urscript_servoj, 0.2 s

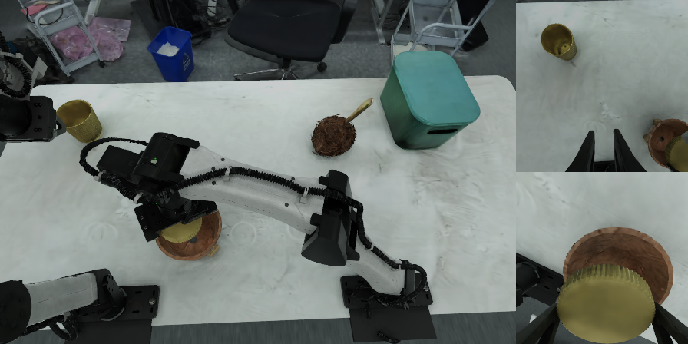R joints 72 133 137 -86 -2 46, 142 140 145, 1 14 -99, 44 -89 -12, 91. L joints 11 77 97 -84 6 11, 274 343 295, 45 -3 -89, -3 -100 2, 19. Camera -59 -8 728, 46 -3 -89, -4 -100 1
servoj([1.2580, 2.3224, 2.3922, -1.5085, -0.0312, 0.7987]) # right
rq_move(9) # right
servoj([0.1904, 1.3388, 1.6880, -1.4627, 0.1118, 0.1877]) # left
rq_move(203) # left

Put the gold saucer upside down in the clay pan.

servoj([1.2672, 2.3749, 2.4381, -1.5910, -0.0024, 0.8149]) # right
rq_move(28) # right
servoj([0.1904, 1.3379, 1.6880, -1.4627, 0.1118, 0.1877]) # left
rq_move(200) # left
